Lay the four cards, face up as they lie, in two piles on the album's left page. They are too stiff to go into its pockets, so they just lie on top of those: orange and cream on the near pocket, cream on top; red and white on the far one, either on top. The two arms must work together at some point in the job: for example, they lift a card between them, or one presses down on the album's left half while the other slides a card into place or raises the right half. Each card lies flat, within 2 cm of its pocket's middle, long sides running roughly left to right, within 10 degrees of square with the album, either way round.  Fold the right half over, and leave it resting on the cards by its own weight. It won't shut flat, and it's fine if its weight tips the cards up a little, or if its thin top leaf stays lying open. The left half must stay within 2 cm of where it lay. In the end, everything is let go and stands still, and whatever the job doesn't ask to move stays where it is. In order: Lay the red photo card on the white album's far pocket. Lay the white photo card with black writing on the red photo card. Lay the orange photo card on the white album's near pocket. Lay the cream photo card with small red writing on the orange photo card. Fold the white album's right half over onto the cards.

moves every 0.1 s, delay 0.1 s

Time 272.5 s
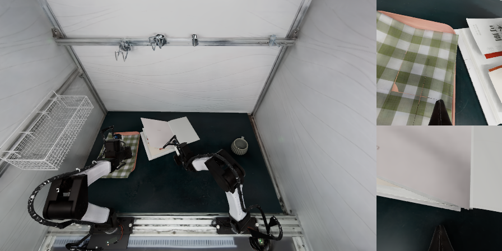C551 R485722372459567562582497557000 L412709368501570571596480518000

R517467471498495503500 L521504471505483487500
R521471470497496502500 L521504471505482486500
R522479469496495500500 L519504472504482487500
R522480466495494500500 L521509481504483488500
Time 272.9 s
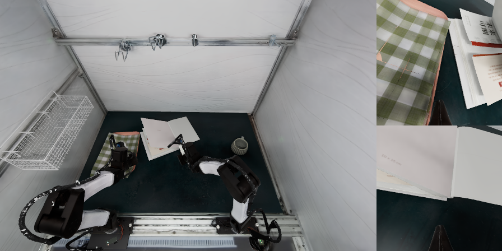C551 R493710368459563565583498555000 L422710359502568573591468527000

R523480465495493500500 L524515489503483489500
R521483466495493500500 L522518494502485491500
R520484466495493500500 L518521503502487494500
R516488467494493499500 L512519510502489496500
